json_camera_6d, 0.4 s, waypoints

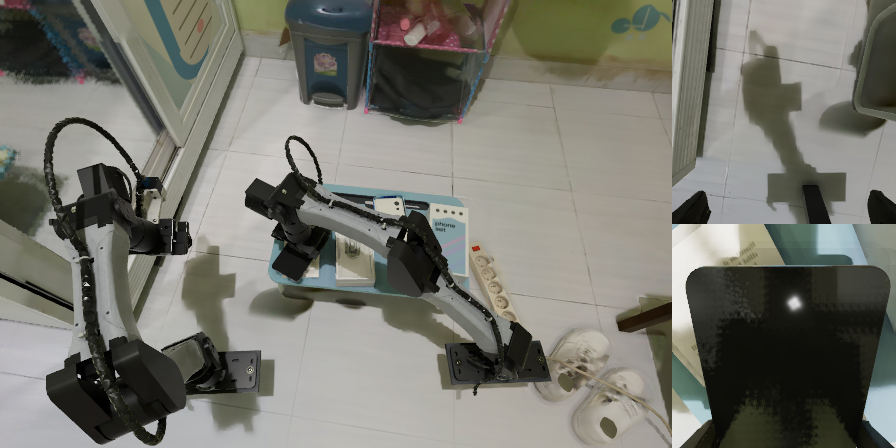R -81 51 893, 2 40 92, 87 45 -21, 77. L -347 38 756, -1 18 98, 100 -3 1, 90. Camera 1061, 0 -48 -87
{"right": {"position": [-0.081, 0.051, 0.893], "rotation": [0.497, -0.800, 0.336, 0.867, 0.449, -0.215], "gripper": 0.077}, "left": {"position": [-0.347, 0.038, 0.756], "rotation": [-0.029, -0.984, 0.179, 1.000, -0.027, 0.013], "gripper": 0.090}}

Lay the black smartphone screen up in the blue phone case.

{"right": {"position": [-0.025, 0.002, 0.844], "rotation": [0.338, -0.859, 0.384, 0.935, 0.352, -0.036], "gripper": 0.065}, "left": {"position": [-0.347, 0.038, 0.756], "rotation": [-0.029, -0.984, 0.178, 1.000, -0.027, 0.011], "gripper": 0.089}}
